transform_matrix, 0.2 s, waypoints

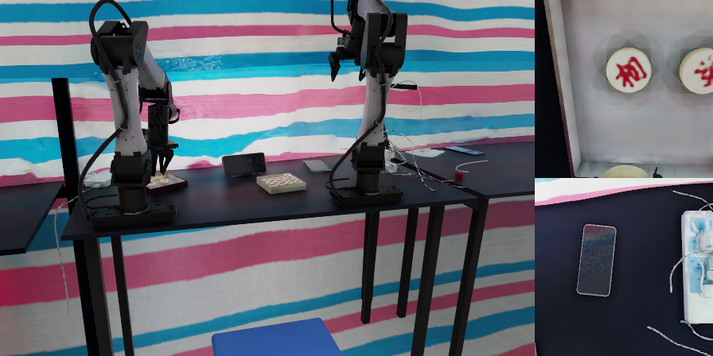R 274 -357 324, 49 -1 -87, 0 -100 1, 92. L 223 256 59, 2 8 -100, 46 -88 -6, 24. Camera -940 205 377, 93 -23 -29, -24 -97 0
right matrix: 0.872 -0.004 0.489 0.274 0.000 -1.000 -0.007 -0.357 0.489 0.006 -0.872 0.324; gripper: 0.092
left matrix: 0.887 0.462 0.018 0.223 0.459 -0.885 0.082 0.256 0.054 -0.064 -0.997 0.059; gripper: 0.024

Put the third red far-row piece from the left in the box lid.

right matrix: 0.872 -0.003 0.490 0.274 0.000 -1.000 -0.007 -0.357 0.490 0.006 -0.872 0.324
left matrix: 0.889 0.456 0.044 0.227 0.454 -0.890 0.045 0.257 0.059 -0.020 -0.998 0.060; gripper: 0.019
